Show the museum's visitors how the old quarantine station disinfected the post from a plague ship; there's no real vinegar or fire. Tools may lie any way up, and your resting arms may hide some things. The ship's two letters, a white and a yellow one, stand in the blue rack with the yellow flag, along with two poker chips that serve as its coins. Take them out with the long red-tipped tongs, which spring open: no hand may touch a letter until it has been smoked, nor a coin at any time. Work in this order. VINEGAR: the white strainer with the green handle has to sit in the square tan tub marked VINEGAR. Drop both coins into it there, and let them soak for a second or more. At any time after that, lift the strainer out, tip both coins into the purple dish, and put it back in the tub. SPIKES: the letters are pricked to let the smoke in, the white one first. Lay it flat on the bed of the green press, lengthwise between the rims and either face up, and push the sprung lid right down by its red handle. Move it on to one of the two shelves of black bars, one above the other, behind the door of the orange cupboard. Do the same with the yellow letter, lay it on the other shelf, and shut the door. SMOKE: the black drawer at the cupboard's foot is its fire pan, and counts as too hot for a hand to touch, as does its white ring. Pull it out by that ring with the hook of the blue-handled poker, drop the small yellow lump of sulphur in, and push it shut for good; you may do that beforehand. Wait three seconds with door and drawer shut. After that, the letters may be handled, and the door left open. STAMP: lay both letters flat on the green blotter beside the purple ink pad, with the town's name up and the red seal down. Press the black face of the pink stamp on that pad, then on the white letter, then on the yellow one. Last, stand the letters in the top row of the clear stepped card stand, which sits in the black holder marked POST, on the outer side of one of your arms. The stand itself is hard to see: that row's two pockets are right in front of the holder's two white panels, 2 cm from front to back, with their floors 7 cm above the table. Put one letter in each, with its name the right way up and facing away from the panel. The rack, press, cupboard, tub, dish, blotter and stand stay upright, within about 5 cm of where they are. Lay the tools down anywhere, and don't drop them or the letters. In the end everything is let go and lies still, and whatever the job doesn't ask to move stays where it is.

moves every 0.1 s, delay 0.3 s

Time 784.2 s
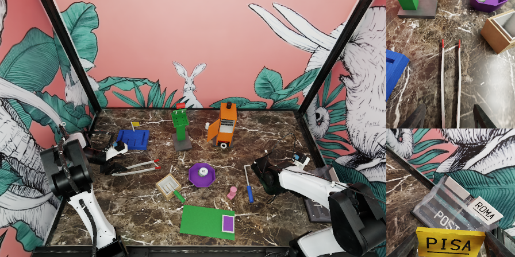C550 R611687346589535530543458420080 L427708370571568517526496404059

R538482512518519488490
R538482511516519488490
R538484512516518489490
R535487511514515489490
R526490508510510490490
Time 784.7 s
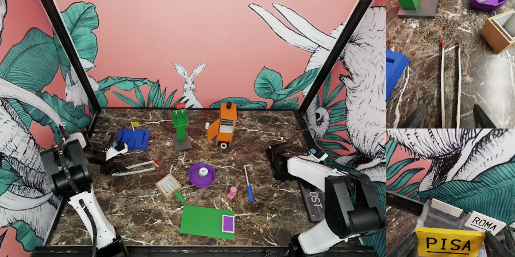C550 R626682351596525509515477404080 L427708370571568517526496404059

R522494503506506491490
R521496499503504492490
R521498495500503493490
R519496493500503493490
R512492496500502494490
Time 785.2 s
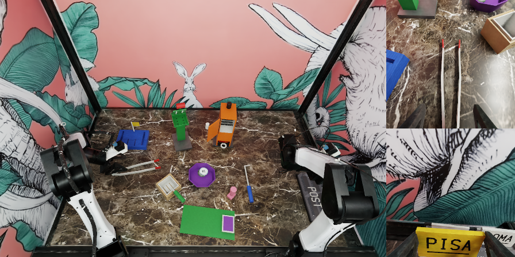C550 R635682355598522500502490400080 L427708370571568517526496404059

R510494497500502494490
R509498496499502495490
R510501493499503495490
R511502493499503495490
R511502493500503496490
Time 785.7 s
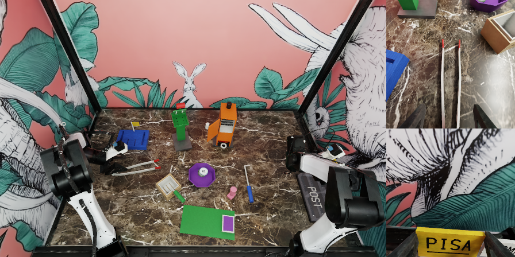C550 R640683354598520500502491400080 L427708370571568517526496404059

R509502493500503496490
R506500494500503497490
R504499495499503497490
R503500494499503497490
R503500494499503497490
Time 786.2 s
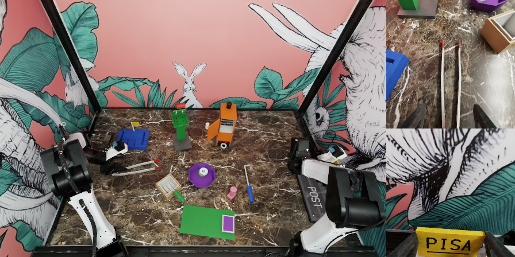C550 R643684354598518500502491400080 L427708370571568517526496404059

R503500493499503497490
R503501493498503498490
R502501493498502498490
R501500495498502498490
R500501497
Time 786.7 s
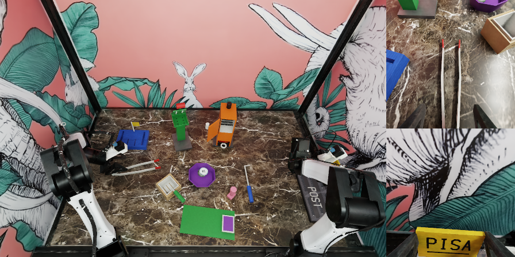C550 R643684354598518500501492400080 L427708370571568517526496404059

R500499499
hold
hold
hold
hold
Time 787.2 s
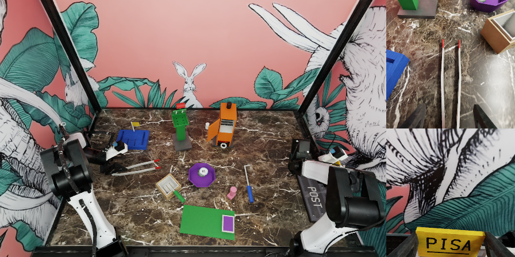C550 R644684353599516498499490400080 L427708370571568517526496404059

hold
hold
hold
R500499502
R501502503
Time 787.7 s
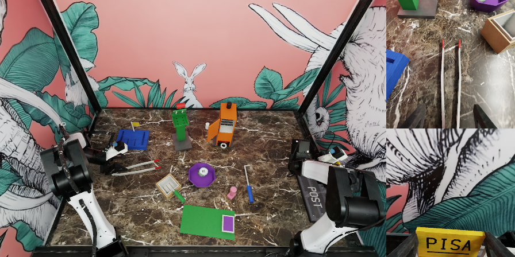C550 R644684352599516497499489401080 L427708370571568517526496404059

R501506503502500499490
R501509503502500498490
R501511502
R500513499
R500513498
R499512497
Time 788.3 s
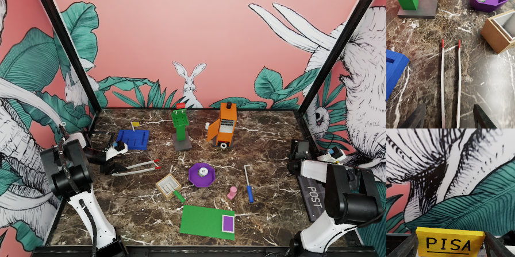C550 R644686354599515497499491400080 L427708370571568517526496404059

R499511497
R499511496
R499512496
R499512496498500500490
R499509496
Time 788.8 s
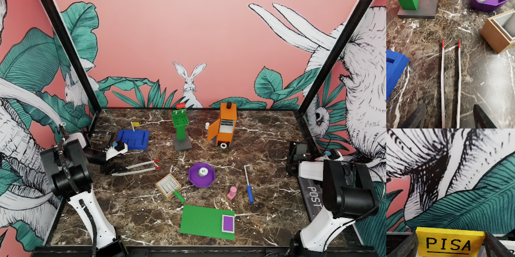C550 R644689354599515497499492400080 L427708370571568517526496404059

R499506496
R499504496
R499503496
R499503496
R499503496
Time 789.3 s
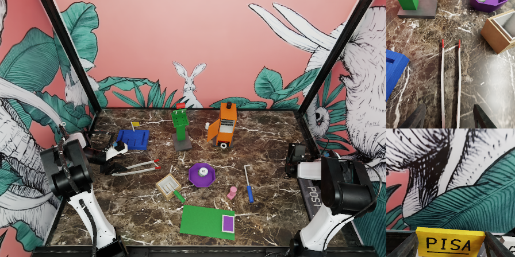C550 R644692354599515497499490401080 L427708370571568517526496404059

R499503497
R499502498
R499502498
R500502498
R500502499
R500502499
R499502500
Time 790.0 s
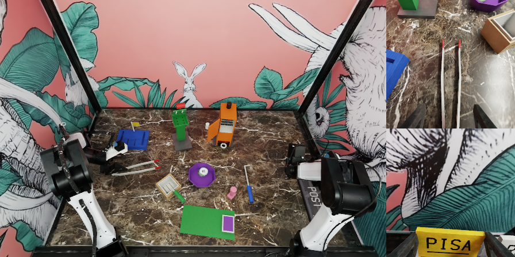C550 R644692353599514497498491400080 L427708370571568517526496404059

R500502500
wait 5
R500501500499499501514
R500501500499499501511
R499502500499499501508
R499503502
